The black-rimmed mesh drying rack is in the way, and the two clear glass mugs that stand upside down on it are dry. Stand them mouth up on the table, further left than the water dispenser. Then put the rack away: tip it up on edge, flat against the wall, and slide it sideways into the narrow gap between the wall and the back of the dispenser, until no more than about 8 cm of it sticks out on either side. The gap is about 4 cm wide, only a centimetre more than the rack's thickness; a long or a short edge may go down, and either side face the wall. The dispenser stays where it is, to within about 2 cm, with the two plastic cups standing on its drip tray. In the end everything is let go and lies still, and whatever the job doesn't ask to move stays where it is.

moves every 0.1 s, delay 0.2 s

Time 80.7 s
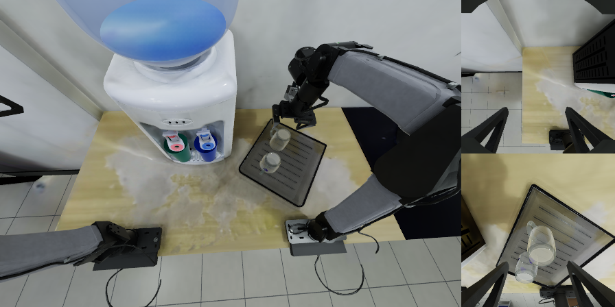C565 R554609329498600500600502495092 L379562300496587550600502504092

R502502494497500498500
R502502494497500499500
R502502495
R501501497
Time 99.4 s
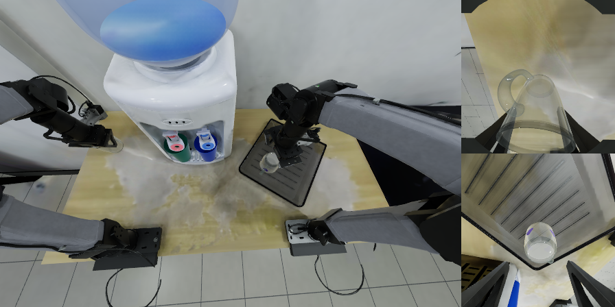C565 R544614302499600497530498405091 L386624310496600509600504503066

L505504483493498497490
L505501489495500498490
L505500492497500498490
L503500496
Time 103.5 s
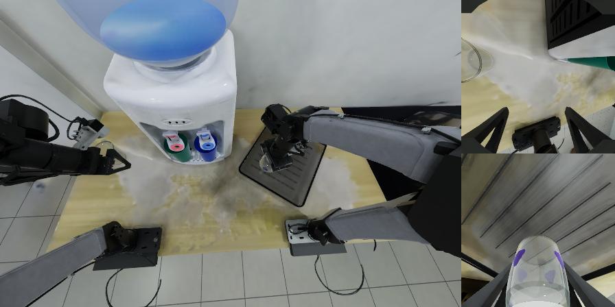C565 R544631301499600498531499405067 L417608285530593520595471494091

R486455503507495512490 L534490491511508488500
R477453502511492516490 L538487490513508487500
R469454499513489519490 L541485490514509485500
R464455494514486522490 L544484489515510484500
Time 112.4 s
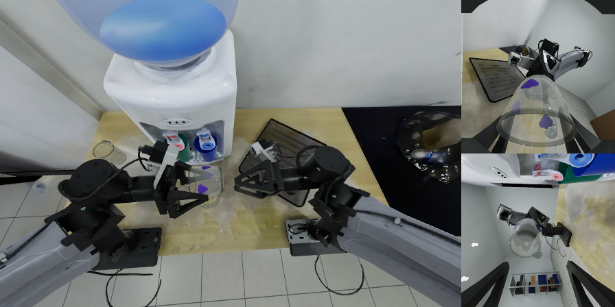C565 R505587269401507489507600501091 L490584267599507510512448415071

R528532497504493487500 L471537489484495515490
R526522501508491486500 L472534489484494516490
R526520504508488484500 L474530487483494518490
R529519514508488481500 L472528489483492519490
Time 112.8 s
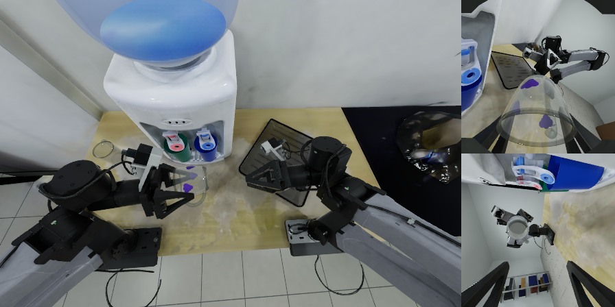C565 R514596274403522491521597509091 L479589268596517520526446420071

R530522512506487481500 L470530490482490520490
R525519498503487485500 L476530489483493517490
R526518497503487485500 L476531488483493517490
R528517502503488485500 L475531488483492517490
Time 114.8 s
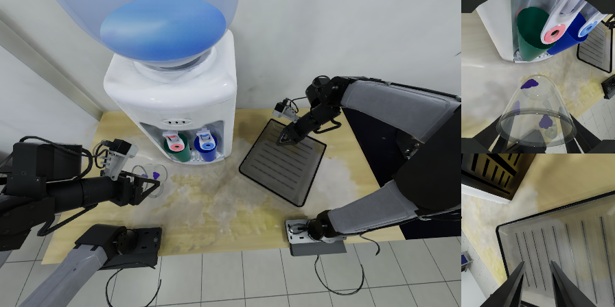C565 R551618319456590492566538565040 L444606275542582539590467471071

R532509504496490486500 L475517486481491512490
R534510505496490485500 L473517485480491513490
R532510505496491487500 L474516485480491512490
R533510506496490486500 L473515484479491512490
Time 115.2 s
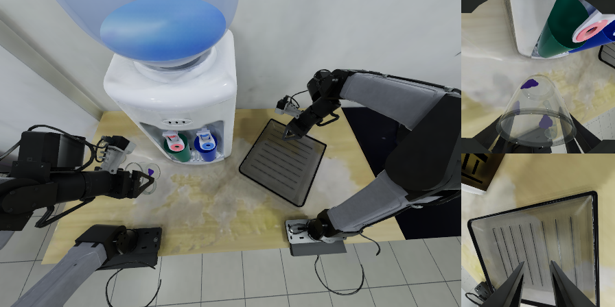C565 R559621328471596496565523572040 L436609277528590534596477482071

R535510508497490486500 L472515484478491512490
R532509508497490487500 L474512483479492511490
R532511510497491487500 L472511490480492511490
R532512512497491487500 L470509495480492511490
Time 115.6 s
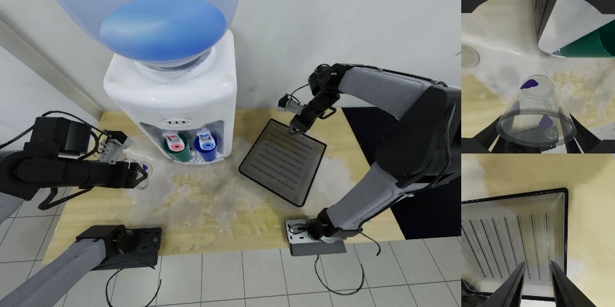C565 R568623336486599499561509579040 L428612281514596525599487493071

R525510507496493491500 L476508492482493509490
R521509501495495494500 L479515494484494507490
R516508496495497496500 L483521494486495505490
R512507493494498497500 L486520493487496503490
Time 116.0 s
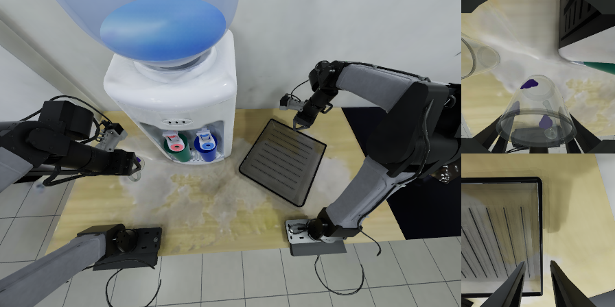C565 R575625343498600503556499583040 L420613286504598517600496501071

R508506490493499499500 L492523487488497502490
R506506488493499500500 L497522480489498501490
R505505487493500501500 L499525475488498500490
R504505486492500501500 L500530469485498499490
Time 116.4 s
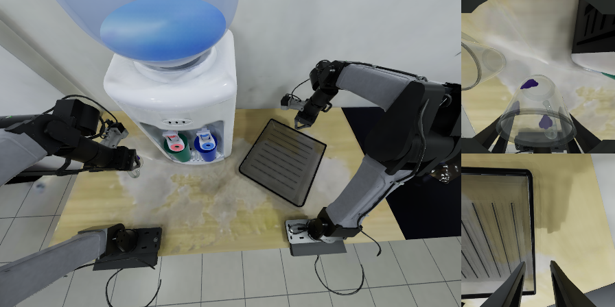C565 R577626345502600505553495584040 L416618290499599513600501504071

R504505485492500501500 L501530466484498499490
R503505486492500501500 L501527465484498499490
R501504486493500501500 L502524465485498499490
R500502489495500501500 L502523464484498499490
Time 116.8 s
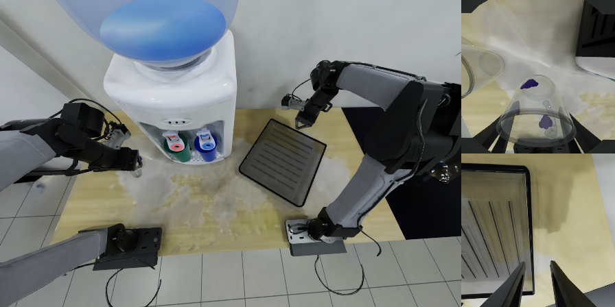C565 R579627345502600504553496585040 L415622291498599513600501504071

R499500492497500500500 L502523462483498499490
R499500495 L502523461483498499490
R499500497 L503521461484498498490
L503518463484498498490
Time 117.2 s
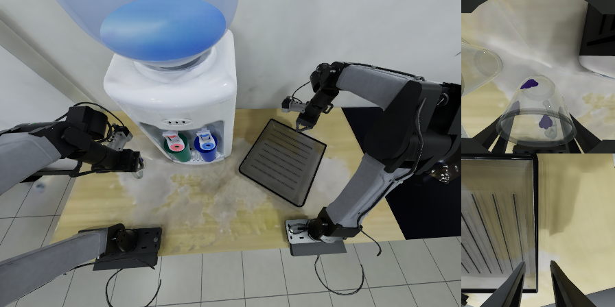C565 R579627343502600499553500585040 L415625291498599512600501504071

L503516464485498498490
L503515465485498498490
L503514465485498498490
L503514464485498498490
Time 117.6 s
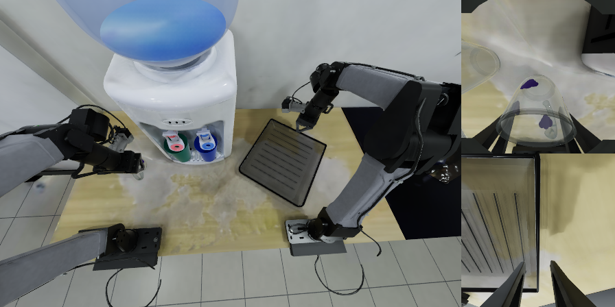C565 R579627342502600499553500585040 L415626290498599511600501504071

L503512467486498499490
L502508473488499499490
L502504479490499499490
L501501484493499499490
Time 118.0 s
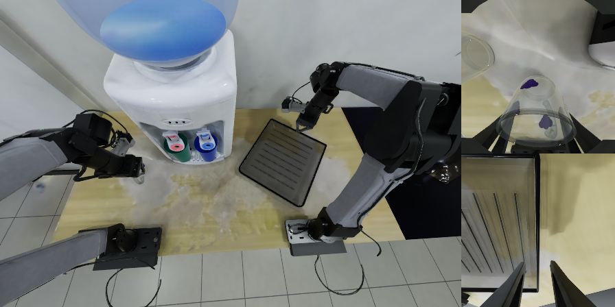C565 R579628342502600499553500585040 L415629286499600506600501505071

L501500488495499500490
L501500492497499500490
R500498501 L500500496
R500498502
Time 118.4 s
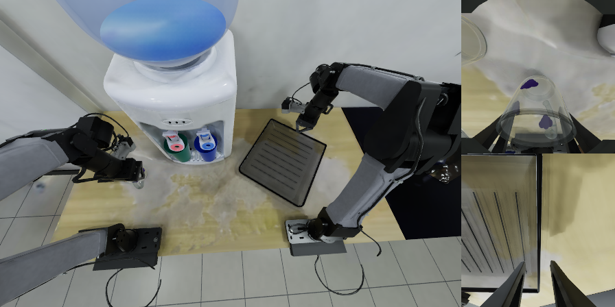C565 R579628342502600498553501585040 L416630282499600500600501505071

R500498502
R500498501
R500498501
R501507507503500500500
R501515512505500500500
R501522510504500500500
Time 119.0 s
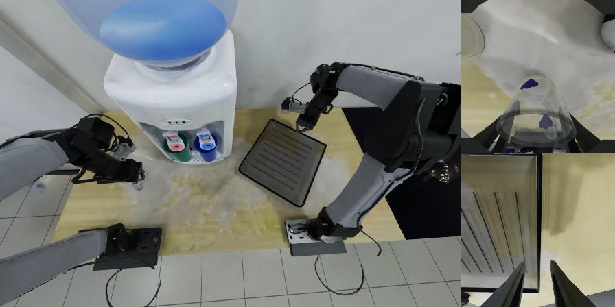C565 R579628342502600498553501585040 L416630281499600498600501506071

R501525506
R501525503500500500500
R501522503
R501520503
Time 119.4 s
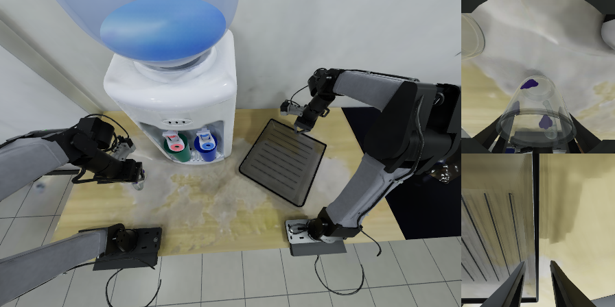C565 R579632342502600501553499585040 L416630281499600498600501506071

R501521500498500501500
R501523497496500501500
R501519499497500501500
R501517499
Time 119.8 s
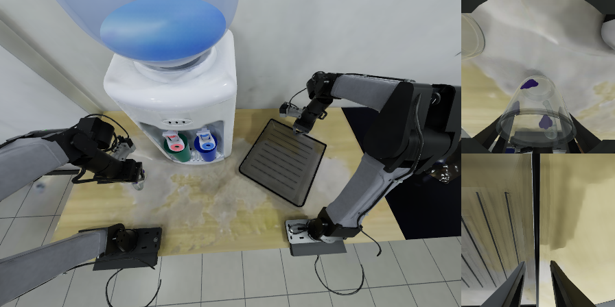C565 R579635342502600501553498585040 L416630281499600498600501506071

R501514499
R501513500
R501512500 L500502502
R501512500 L500505503
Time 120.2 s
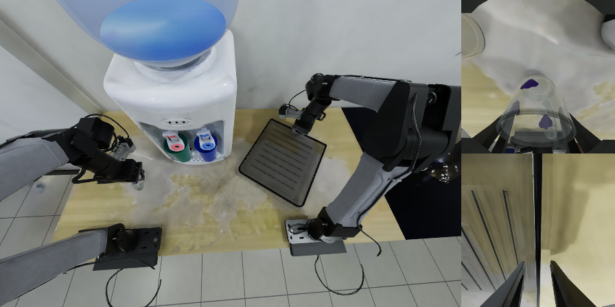C565 R579636342502600500553499585040 L416630281499600498600501506071

R501511500 L500505503
R501507500 L500506503
R501507500 L500506502
R501507500499500500460 L500505502501500500521
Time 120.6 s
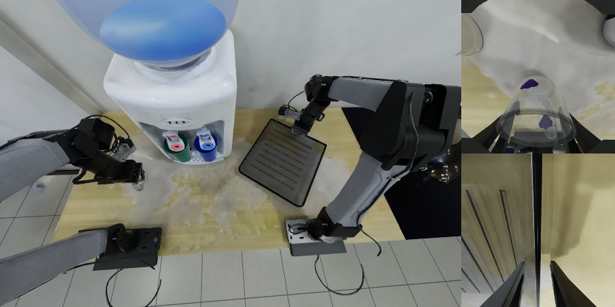C565 R579638342502600500553499585040 L416631281499600498600501506071

R501507500499500500460 L500504503501500500522
R501507501499500500483 L500503504501500500518
R501507501499500500493 L500503503
R501507500499500500493 L500503502
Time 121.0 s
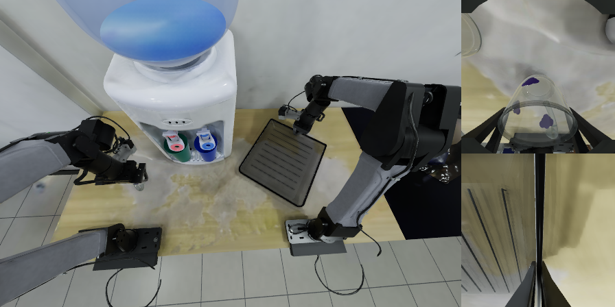C565 R579638342501600499553500585008 L416631281499600498600501506090

R501506500499500500493 L500503502
R501506500 L500502502
R501506500 L500502501
R501506500
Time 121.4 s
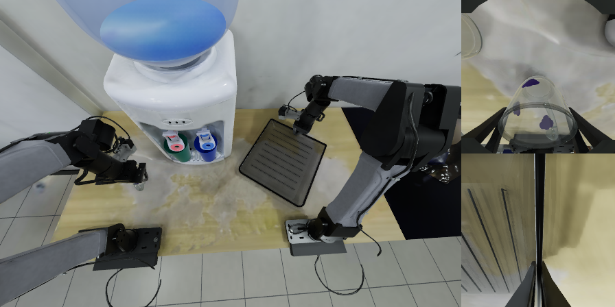C565 R579638342501600499553500585008 L416631281499600499600501506091

R501506500
R501506500 L501502499
R501506500
R501506500
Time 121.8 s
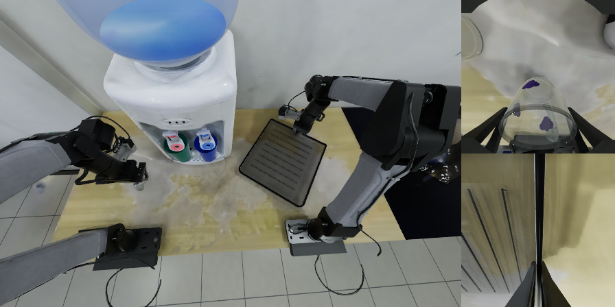C565 R579638342501600499553500585008 L416632282499600500600501506091

R501506500
R501506500
R501506500
R501506500
R501506500
R501506500
R502499497498500502493 L501494491496500499500
R504491495497500503493 L502487482492500499500
R508475500501502505493 L502472484493501499500
R511460506505503508493 L502456492496501499500
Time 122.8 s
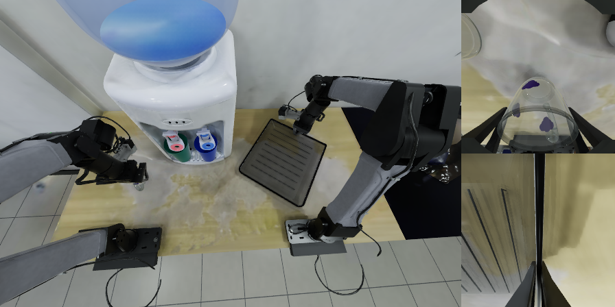C565 R579638342501600499553500585008 L416632281499600498600501506091

R510441514511505511493 L500443505505501500500
R506424520517506513493 L499439510510501501500
R500418519519506514493 L500449502511501501500
R493429510515503512493 L500466496507501501500
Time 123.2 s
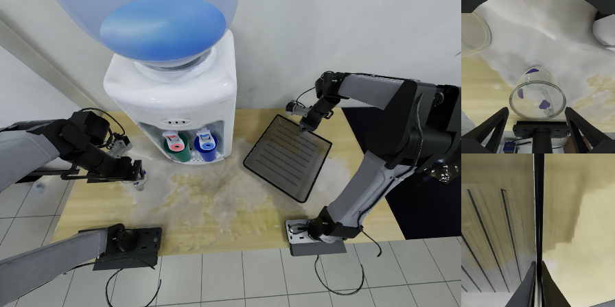C565 R585635345500600502558498582008 L416624280500600495600501506091

R490429509516503512493 L501473492507501501500
R489433508515504512493 L500475494508501501500
R492428510519506513493 L500472496510501501500
R496419515523508514493 L500471497512501502500
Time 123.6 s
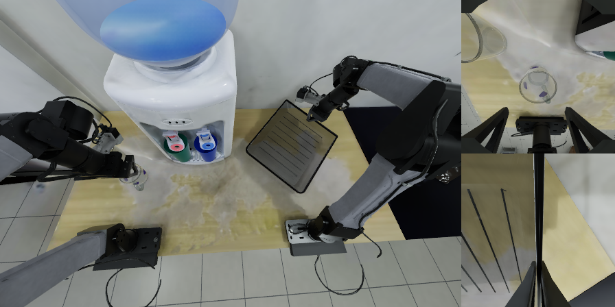C565 R589623351494598517562491578008 L416614281499600504600501506091

R494426512521507512493 L500476498509501501500
R492432513519505511493 L499479499508501501500
R491430515523506512493 L499481500507501501500
R493422518528508514493 L499480501508501501500
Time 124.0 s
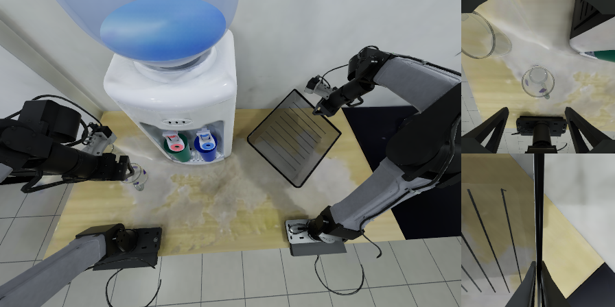C565 R591614354488595528568488572008 L416609280498599512600502507091

R493426515525507512493 L499481501507501501500
R494424514528508513493 L499483502506501501500
R493427513529508515493 L499485502505501501500
R493427512532509517493 L499485502505501501500
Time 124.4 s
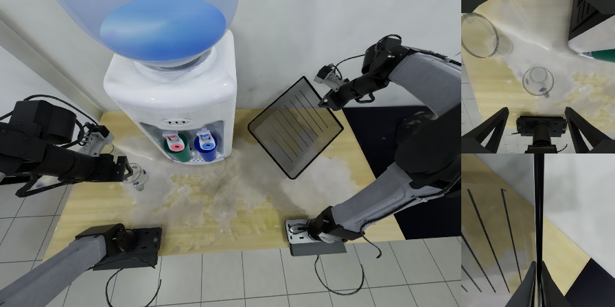C565 R593605357485590542574482565008 L416608279497599515600502507091

R495423515535510517493 L499485503505501501500
R492427515531507513493 L499485502505501501500
R491426517532506513493 L499487502504501501500
R491426518534506514493 L499493501
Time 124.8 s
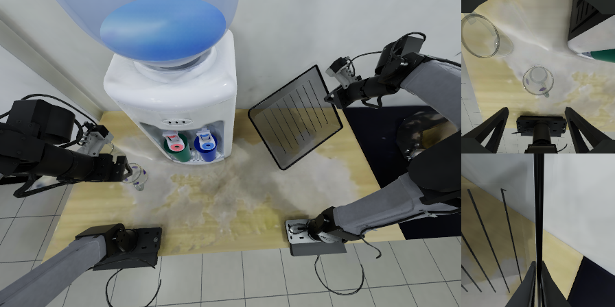C565 R596598359483580557582479553008 L416606280497599516600502507091

R492428516537508516493 L499498500
R493425518540508516493
R492424517536505512493
R491423516531502508493
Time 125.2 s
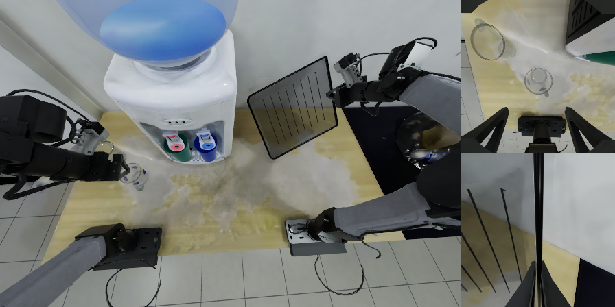C565 R597596361483568571589479541008 L416604280497598519600502506091

R490424512526499505493
R489429507523498504493
R488432507527500507493
R489433509533503510493
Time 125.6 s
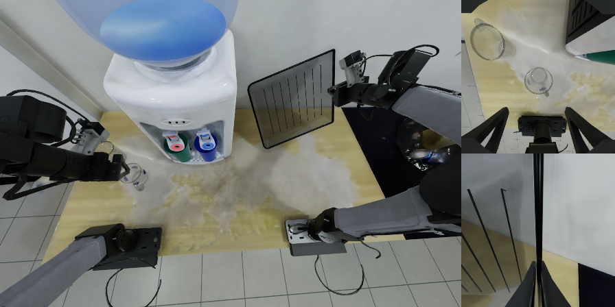C565 R597593365485558580592479533008 L416604280497598519600502506091

R490438512538505512493
R491443516540506512493
R492449518541508513493
R492452521542509513493
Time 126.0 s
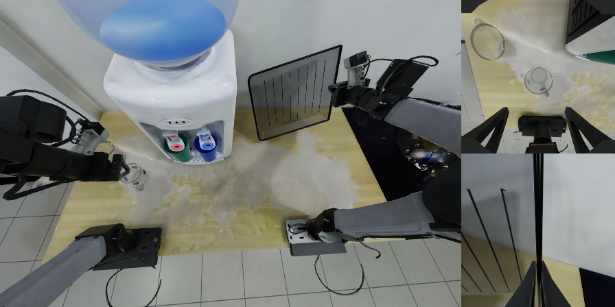C565 R597592365487544589595482523008 L416604280497598519600502506091

R492465523538509512493
R494474521532508511493
R497473517528508510493
R498466514527507507493
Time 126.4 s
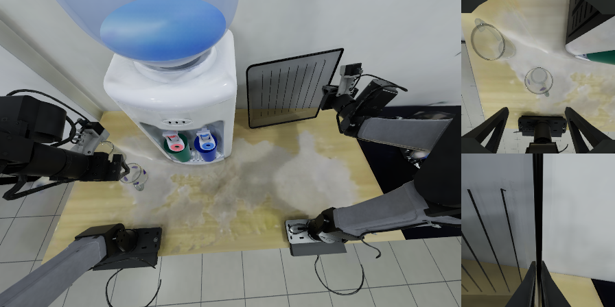C565 R594596370490523597599490513008 L416604280496598519600502506091

R500465511525507505493
R500465508522506504493
R500467506519505502493
R499467504516504501493
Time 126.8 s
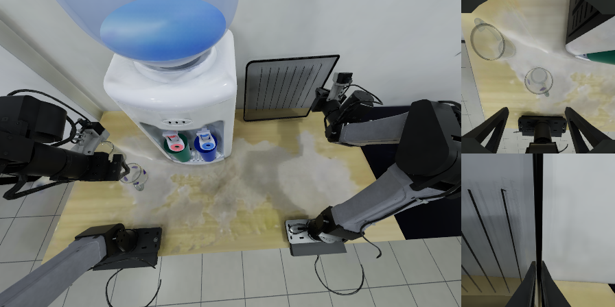C565 R593601374493512599600496508008 L416604280496598519600502506091

R498469504514504501493
R498472504513504501493
R498475504512503502493
R498477504512503502493
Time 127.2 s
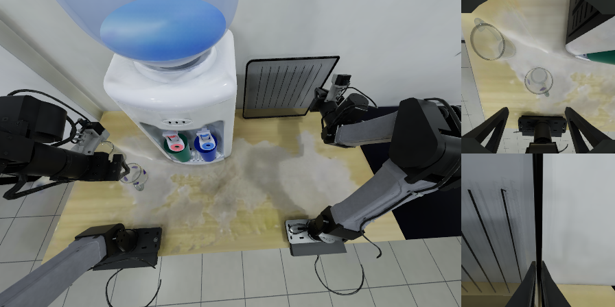C565 R593602374494508600600497506008 L416604280496598519600502506091

R499475504511503501493
R498472503511503500493
R498470503511503499493
R498470503512503499493
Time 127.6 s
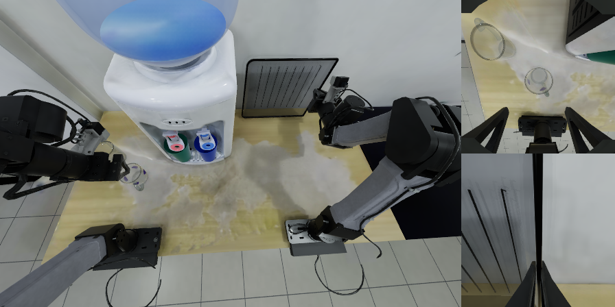C565 R593604375495508600600500505008 L416604280496598519600502506091

R499470503512502499493
R499470503511502499493
R499470502511502499493
R500472502510502499493
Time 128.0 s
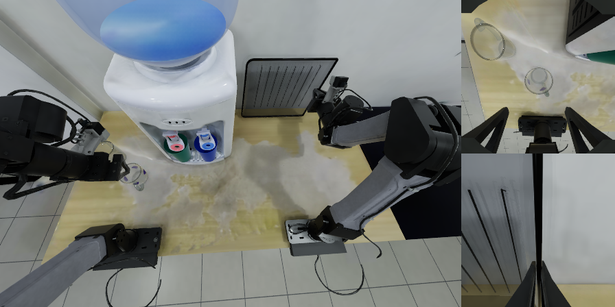C565 R593603375496507600600500504008 L416604280496598519600502506091

R501475502509501499493
R501480501507500500493
R501484501505500500493
R501488501
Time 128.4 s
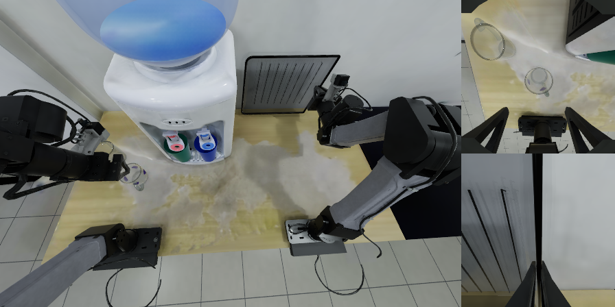C565 R592600375497501600600498503008 L416604280496598519600502506091

R501491501
R501492501
R501493501
R501495500
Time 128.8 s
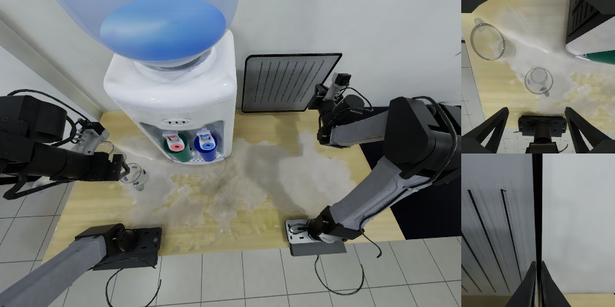C565 R592598376497499600600498503008 L416604280496598519600502506091

R500496500
R500497500
R500497500
R500497500
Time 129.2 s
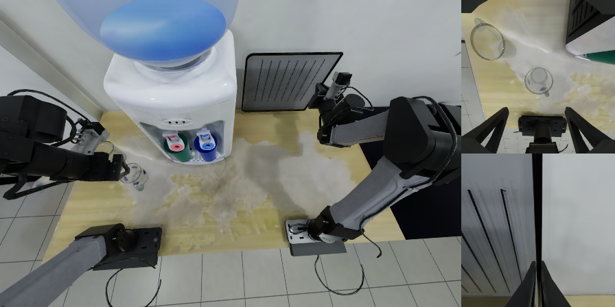C565 R592597376497498600600498503008 L416604280496598519600502506091

R499497500
hold
hold
hold
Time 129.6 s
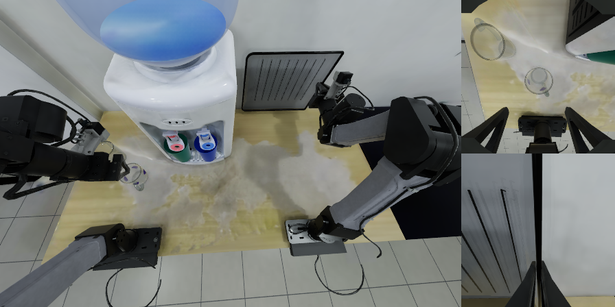C565 R592596376497497600600498503008 L416604280496598519600502506091

R500503500
R500503500
R500503500
R500505502496502498493
R500506505494505495493
R497501507495506494493
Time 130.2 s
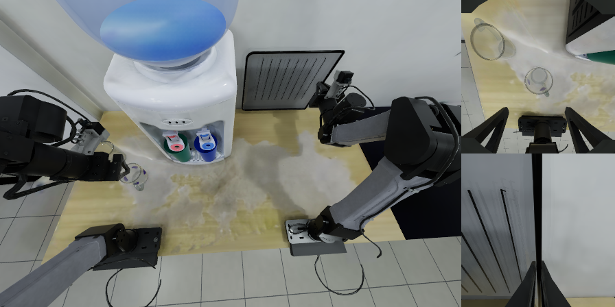C565 R592596376497497600600498503008 L416604280496598519600502506091

R492495508497506493493
R486494506498506493493
R485496503498506494493
R484499501498507495493
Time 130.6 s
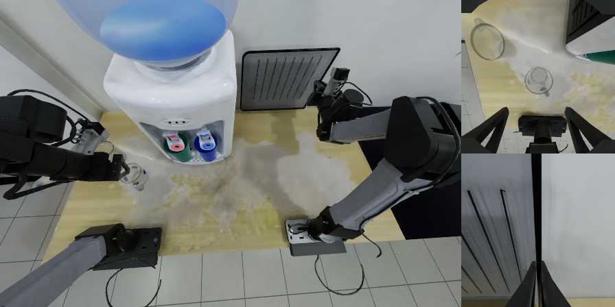C565 R589595378498500600600496502008 L416604280496598519600502506091

R485502500498507496493
R485504499499508497493
R487505498499508497493
R485505497499509497493
